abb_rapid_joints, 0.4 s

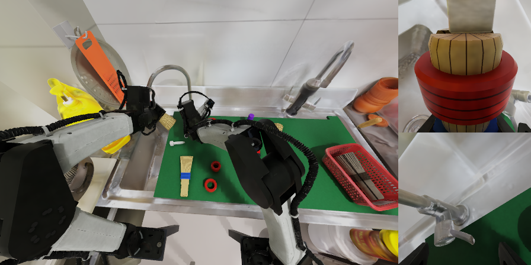R joints 37 130 87 5 27 63, 517 62 63, 84 6 -53, -32 -75 -59, 71. L joints -1 99 64 -8 -5 -53, 471 233 112, 72 7 -69, 57 -62 54, 47. Camera 78 -2 556, 55 7 -83, 7 -100 -3
T_ROB_R: MoveAbsJ [37.1,129.6,87.5,5.2,27.2,62.7], vmax, fine, tool0;
T_ROB_R: g_MoveTo 71.5;
T_ROB_L: MoveAbsJ [-1.2,99.2,63.7,-8.4,-4.9,-52.5], vmax, fine, tool0;
T_ROB_L: g_MoveTo 46.8;

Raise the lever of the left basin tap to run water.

T_ROB_R: MoveAbsJ [37.0,132.9,95.8,2.0,27.0,62.2], vmax, fine, tool0;
T_ROB_R: g_MoveTo 71.9;
T_ROB_L: g_MoveTo 0.6;
